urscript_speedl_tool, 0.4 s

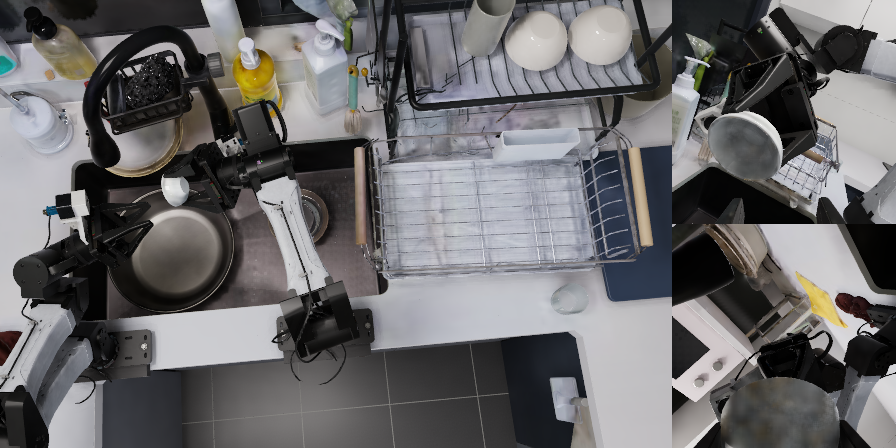R -284 966 322, -94 32 -14, 34 74 -58, 58. L -343 971 271, 90 -19 40, 31 -37 -87, 41. Camera 1447, -1 97 26, 100 2 0

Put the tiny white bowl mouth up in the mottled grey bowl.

speedl(in_tool([0.002, 0.000, 0.000, 0.01, 0.01, 0.01]), a=5) # right
rq_move(207) # right
speedl(in_tool([-0.001, -0.001, 0.001, 0.01, -0.01, 0.00]), a=5) # left
rq_move(144) # left
